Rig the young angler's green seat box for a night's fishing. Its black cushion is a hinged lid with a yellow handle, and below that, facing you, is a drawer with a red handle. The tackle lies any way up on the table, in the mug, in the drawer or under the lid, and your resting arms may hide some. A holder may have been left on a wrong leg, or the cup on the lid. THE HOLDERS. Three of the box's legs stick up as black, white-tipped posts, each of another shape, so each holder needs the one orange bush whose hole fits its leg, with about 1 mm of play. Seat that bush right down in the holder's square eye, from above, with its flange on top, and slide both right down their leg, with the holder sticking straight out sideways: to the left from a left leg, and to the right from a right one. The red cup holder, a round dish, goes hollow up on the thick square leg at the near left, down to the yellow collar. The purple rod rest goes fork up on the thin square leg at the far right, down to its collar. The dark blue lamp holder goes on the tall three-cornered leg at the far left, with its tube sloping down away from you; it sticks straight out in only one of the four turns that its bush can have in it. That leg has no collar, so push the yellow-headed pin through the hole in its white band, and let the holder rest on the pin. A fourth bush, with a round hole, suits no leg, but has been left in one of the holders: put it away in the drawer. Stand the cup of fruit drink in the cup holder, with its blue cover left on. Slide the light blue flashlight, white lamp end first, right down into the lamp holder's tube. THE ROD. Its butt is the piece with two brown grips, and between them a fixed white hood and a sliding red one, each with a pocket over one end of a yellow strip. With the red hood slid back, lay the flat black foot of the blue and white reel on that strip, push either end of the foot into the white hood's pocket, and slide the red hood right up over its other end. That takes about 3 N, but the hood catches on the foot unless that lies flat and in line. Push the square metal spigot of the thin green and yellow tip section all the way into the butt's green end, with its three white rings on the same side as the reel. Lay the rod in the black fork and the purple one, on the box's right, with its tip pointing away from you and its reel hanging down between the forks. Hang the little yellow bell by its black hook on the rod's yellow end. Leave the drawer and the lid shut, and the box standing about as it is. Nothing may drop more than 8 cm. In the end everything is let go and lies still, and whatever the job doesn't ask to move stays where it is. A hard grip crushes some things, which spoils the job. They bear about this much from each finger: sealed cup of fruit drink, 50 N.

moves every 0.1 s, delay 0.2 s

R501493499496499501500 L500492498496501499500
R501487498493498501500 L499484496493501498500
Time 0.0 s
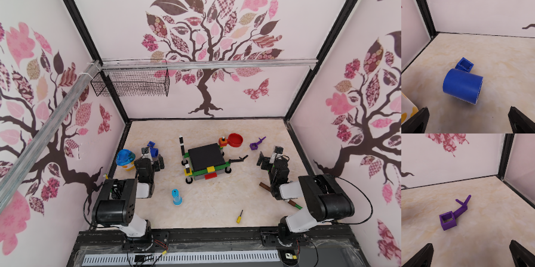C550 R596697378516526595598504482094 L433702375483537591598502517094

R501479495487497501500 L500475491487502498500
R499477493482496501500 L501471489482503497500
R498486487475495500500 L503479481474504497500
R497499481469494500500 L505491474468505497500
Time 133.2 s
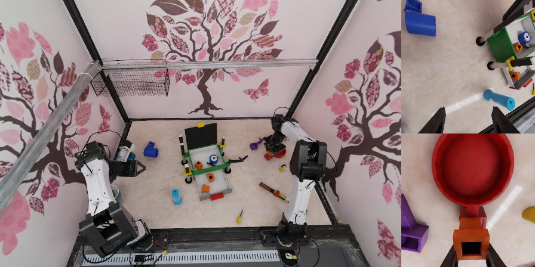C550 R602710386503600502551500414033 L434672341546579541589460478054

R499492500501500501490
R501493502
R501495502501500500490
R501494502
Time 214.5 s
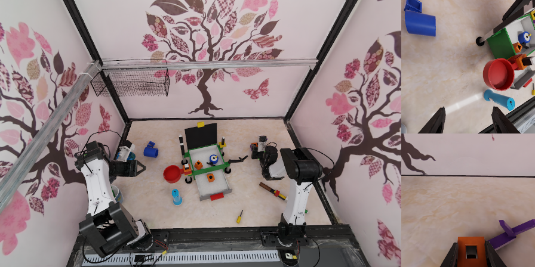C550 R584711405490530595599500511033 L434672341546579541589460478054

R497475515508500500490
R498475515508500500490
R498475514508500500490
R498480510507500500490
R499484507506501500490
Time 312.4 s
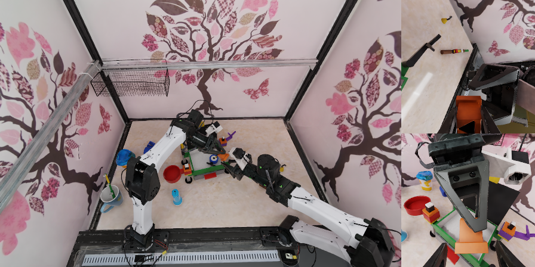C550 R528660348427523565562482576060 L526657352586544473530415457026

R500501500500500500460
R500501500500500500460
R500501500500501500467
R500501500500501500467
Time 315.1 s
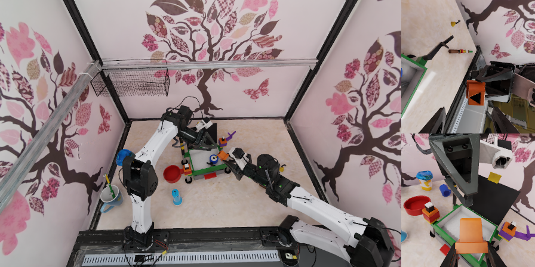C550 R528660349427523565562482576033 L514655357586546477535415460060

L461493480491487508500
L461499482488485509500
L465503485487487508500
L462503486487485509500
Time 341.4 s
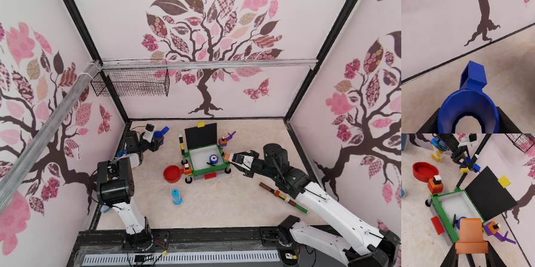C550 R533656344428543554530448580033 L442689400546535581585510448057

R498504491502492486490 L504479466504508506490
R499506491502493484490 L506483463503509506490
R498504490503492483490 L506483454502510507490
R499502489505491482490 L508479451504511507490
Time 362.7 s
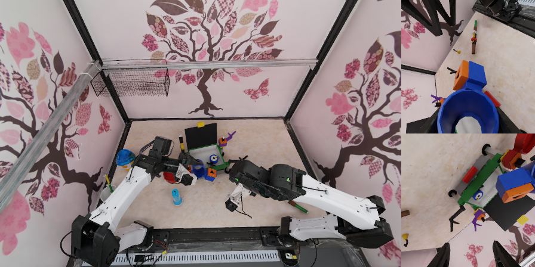C550 R537659324476580555424449540054 L498663334589546507467573440057

R525510507495509511500 L476483513504496491490
R524511507495507510500 L476481514505496491490
R522510505496506509500 L475481517504496491490
R519508505497505509500 L473481520504496491490
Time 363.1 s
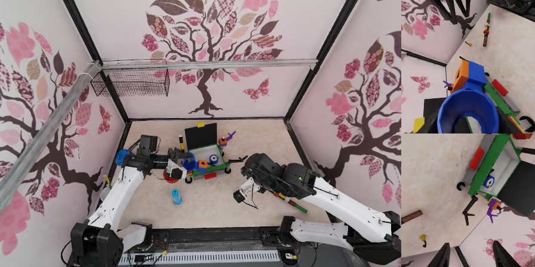C550 R549662329478580556437445554054 L488659340591538518479578441057

R515508503497503507500 L475486519502496491490
R513507503497502507500 L474487520503496492490
R512507502497502507500 L474486520505496492490
R513508503497503507500 L471480524508496492490
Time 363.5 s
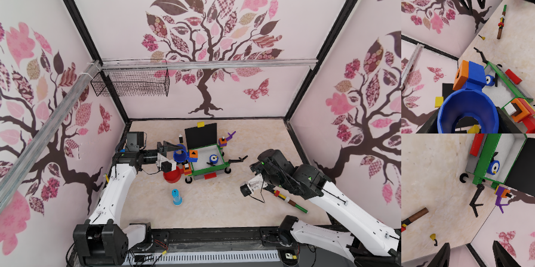C550 R557663333479580557448442562054 L479653346591530527490582444057

R507506500498500505500 L480485517507498494490
R509506501498501506500 L483487519506498494490
R514507503498503507500 L483488522505498493490
R521509506498506508500 L483495524502497493490
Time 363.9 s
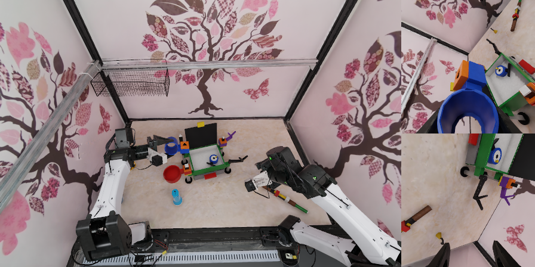C550 R563664335479580557456441567054 L471648352591523535498586449057

R520508506498505509500 L487502524500497493490
R518508506497504509500 L492504522500498495490
R516509507497503510500 L493506521500497496490
R516511508496503510500 L492508524500496497490
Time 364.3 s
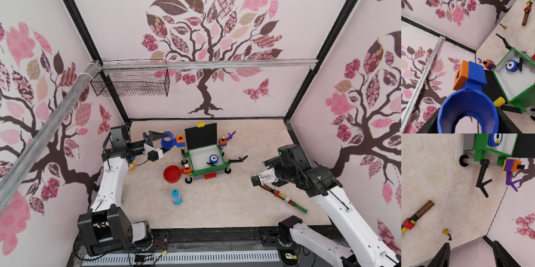C550 R571666338481580558467440573054 L467646358591517539503588453057

R516515510495503510500 L492509525499495497490
R517514510495503510500 L494509526500495497490
R518512510496504511500 L495509526500495498490
R519509510498505512500 L497510526500495498490
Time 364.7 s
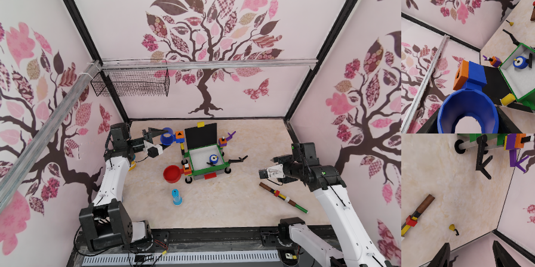C550 R582669342483581557483441579054 L466646364590513541507589456057

R517506509499504511500 L497510526500495499490
R512505508500502510500 L498511523500495499490
R507506505500501509500 L498513519500496499490
R504505504500500508500 L498514516500496500490
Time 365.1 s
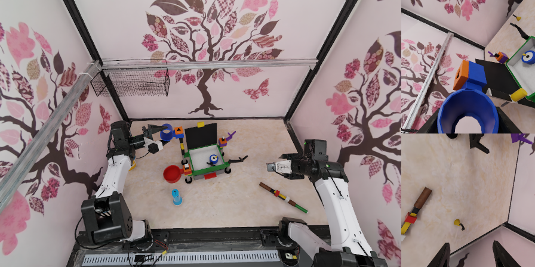C550 R591671346483581556498443582054 L465646369590510543510591459057

R503505503499500507500 L498514514499496500490
R502506502499500506500 L498514513499496500490
R501504502499500505500 L499515512498496500490
R500502501500499505500 L499516511498496500490
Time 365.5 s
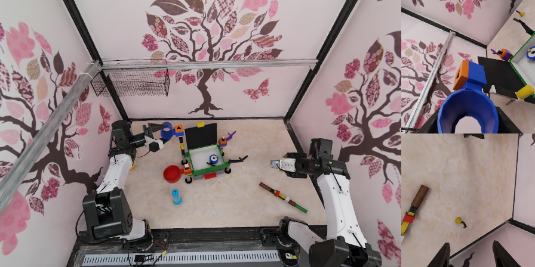C550 R596673347483581555505445583054 L464647372589509544510592462057

R497502501501498504500 L499518511497496500490
R496500500501497504500 L498520510497496500490
R494499500502497503500 L498521510496496499490
R494500499501497503500 L498519509496497499490
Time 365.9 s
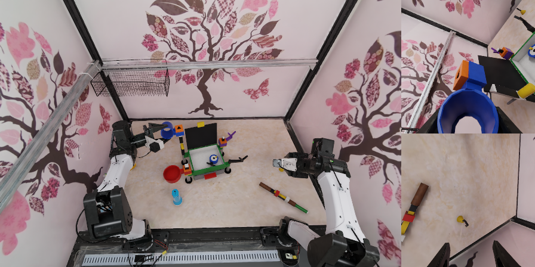C550 R598674348483582555508446584054 L464648373589508545510592463057

R493500499501497503500 L498515509496497499490
R493500499501497503500 L498512508497497500490
R494500499501497503500 L499511507497497500490
R496500499501498502500 L499511507497497500490
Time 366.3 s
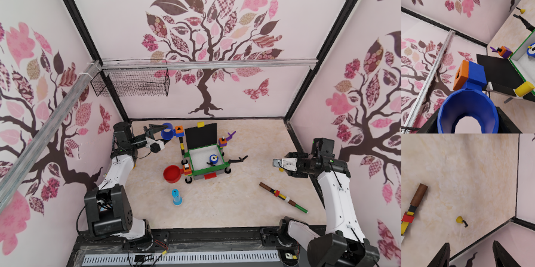C550 R598674348482582555508446584054 L464650373589508545510592463057

R497501499 L499511507497497500490
R499502498 L499511506497497500490
L499509504497498500490
L499504503
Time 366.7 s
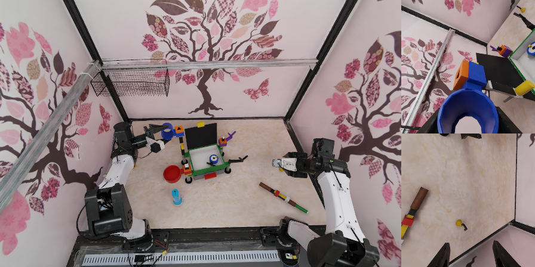C550 R596674348479581555508445583054 L464651374588509546511592462057

hold
hold
hold
hold
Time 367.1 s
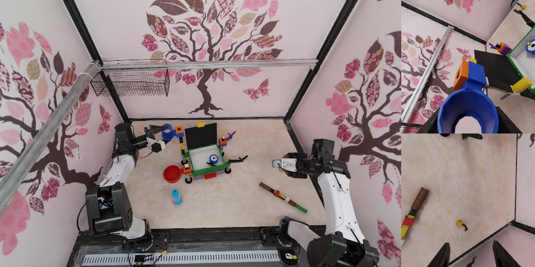C550 R596674348479580555507445583054 L464653375588510547511591460057

L501504500
L502510500500500499490
L502513500
L501514500
L501508501
L501503501
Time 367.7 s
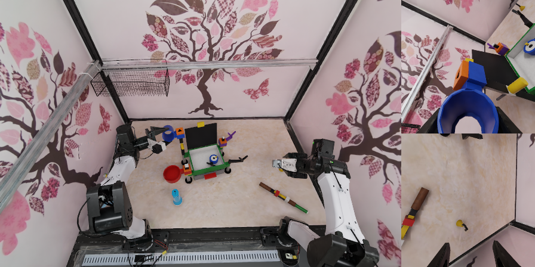C550 R596674348479580555508445583054 L464656375588510547512590459057

L502498498503500500490
L502494495504500500490
L497496494
L494497493
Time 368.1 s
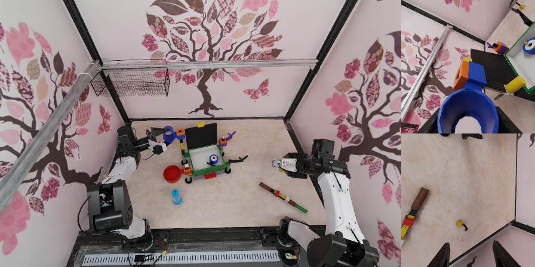C550 R596674348479580555508445583054 L465657375588509547512591460057

L492497496
L492497499
L494493501503501501490
L497491503504501501490
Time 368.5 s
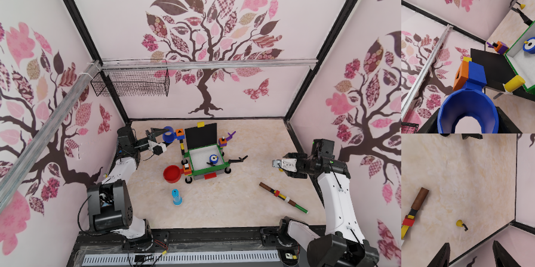C550 R596674348479580555508445583054 L464658375588509547513591460057

L501493504504501501490
L505495503503501501490
L505496500
L504496497
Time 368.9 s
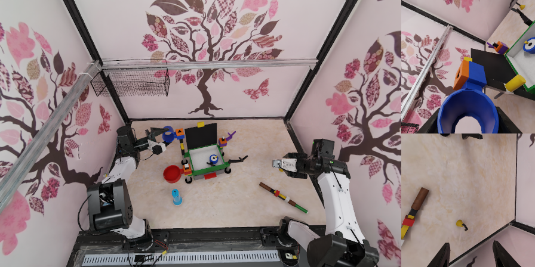C550 R596674348479580555508445583054 L464657375588509547512591460057

L500497496502499501490
L497497495
L495498495
L495498495
L497498494
L499499496
L501500498501500500490
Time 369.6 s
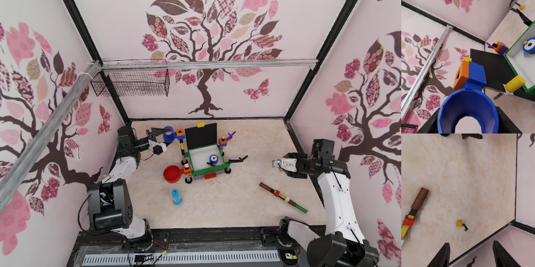C550 R596674348479580555508445583054 L465658376588509547512591460057

L501500498
hold
hold
hold
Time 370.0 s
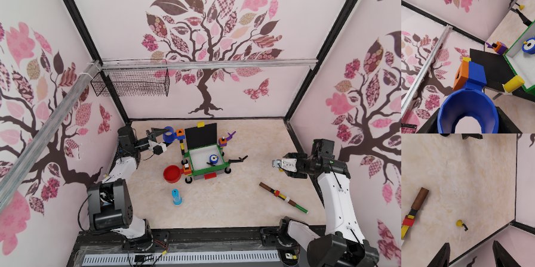C550 R596674348479580555508445583054 L465658375588509547512591459057

hold
hold
L499498499
L500498499
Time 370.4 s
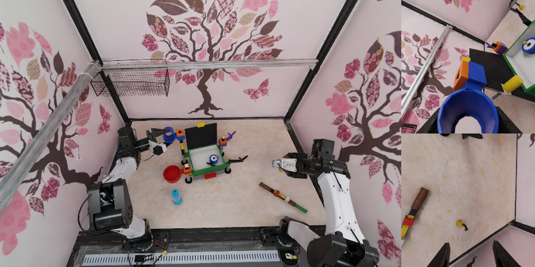C550 R596674348479580555508445583054 L465659375588509547513591459057

L500498499
L500498499
L500498499
L500497499
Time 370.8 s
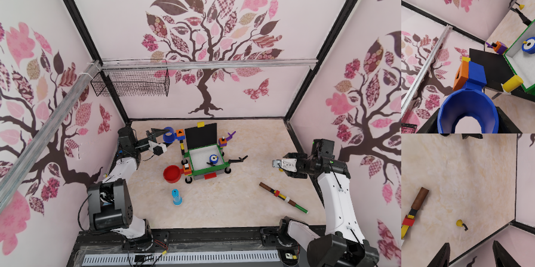C550 R596674348479580555508445583054 L465659375588509547513591460057

L500498499
hold
hold
hold
L500502501
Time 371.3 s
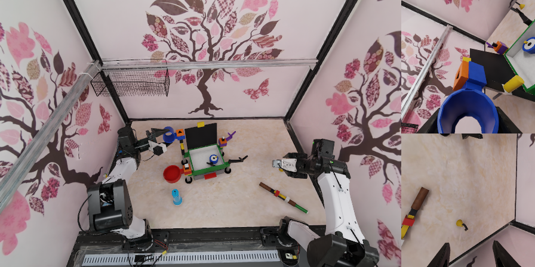C550 R596674348479580555508445583054 L465658375588509547512591460057

L500506501
L500508502
L500511503
L499511503
L499514503
L499517503497500500490
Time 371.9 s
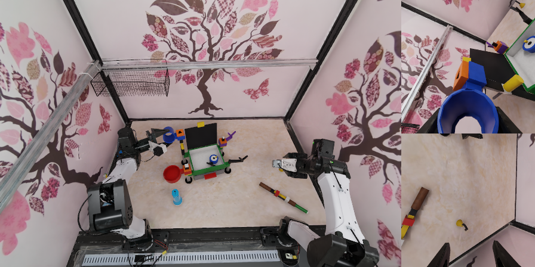C550 R596674348479580555508445583054 L465658375588508547512592462057

L500517503496500499490
L499518504496500499490
L499518504497500500490
L499517504
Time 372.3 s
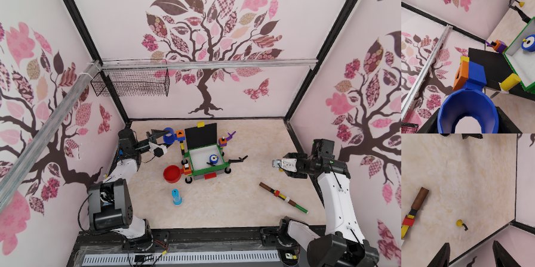C550 R596674348479580555508445583054 L465660375587508548512592462057

L499516503
L499517504
L499517504
L499518504
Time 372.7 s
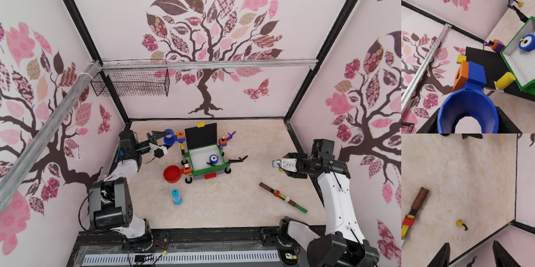C550 R596674348479580555508445583054 L465662375587509548513591461057

L499517503
L499515503
L499515503
L499516504
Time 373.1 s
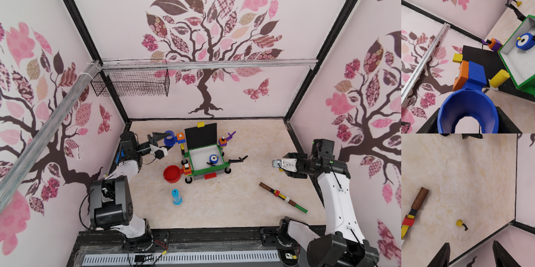C550 R596674348479580555508445583054 L464665375587509548513591460057

L499516503
L499517503
L499516503499500500490
L499515503
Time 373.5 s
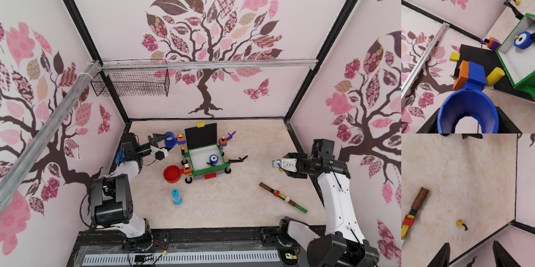C550 R596674348479580555508445583054 L464668375587509548513591460057

L499516503
L499516503
L499516503
L499515503
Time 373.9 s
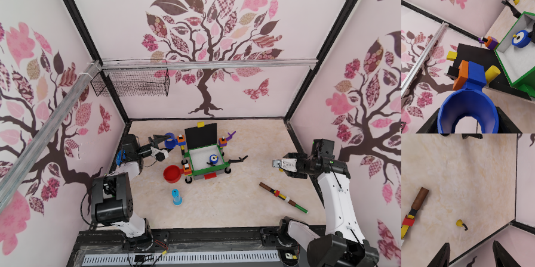C550 R596674348479580555508445583054 L464670375587509548513591461057

L499515503496499499490
L500513502496500499490
L500510501497500500490
L500510500497500500490
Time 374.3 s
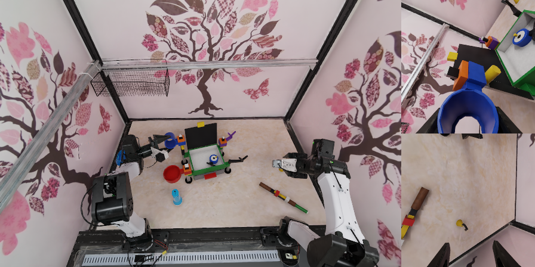C550 R596674348479580555508445583054 L465670375588508548512592463057

L500510501497500500490
L500510501497500500490
L500510501497500500490
L500510501497500500490
L500510501497500500490
L500510501497500500490
L500509501497500500490
L500509501497500500490
L499509501497500500490
L500500500500500500490
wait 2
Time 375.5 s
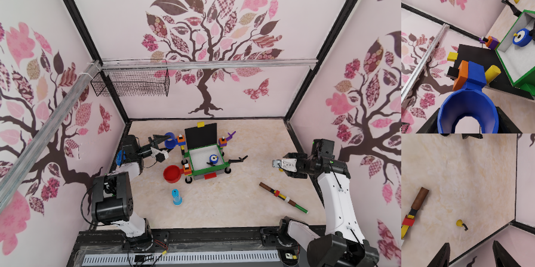C550 R596674348479580555508445583054 L464670375588507548512592463057

hold
L500500500500500500528
L500500500500500500528
L500500500500500500524
L500497500
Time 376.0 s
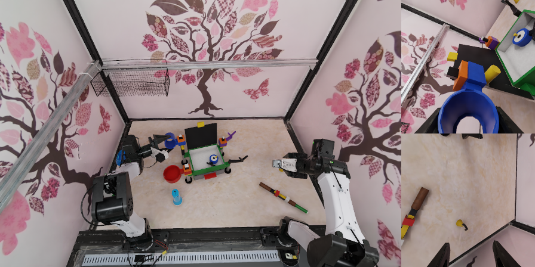C550 R596674348479580555508445583054 L464670375588508548512592463071

L500495500
L500495500
L500495500
L500495500
L500496500
L500496500
L500496500
L500497500
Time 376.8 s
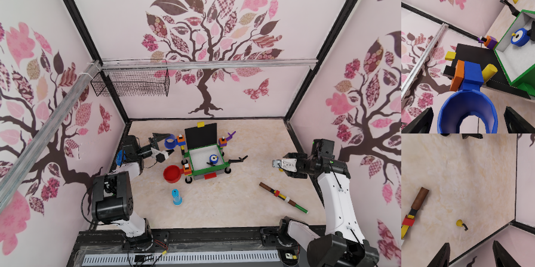C550 R596674348479580555508445583054 L464671375588508547512592463084

L500497500
L500497500
L500498500
L500498500
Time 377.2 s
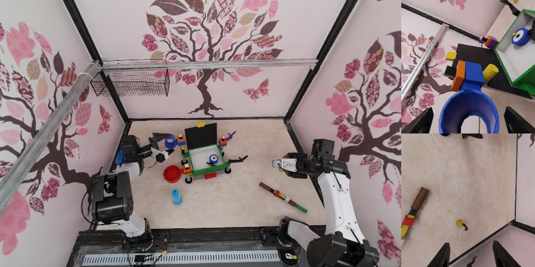C550 R596674348479580555508445583054 L464670375588508548512592463084

L500498500
L500498500
L500498500
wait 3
L489498493
L477497486
L469493483
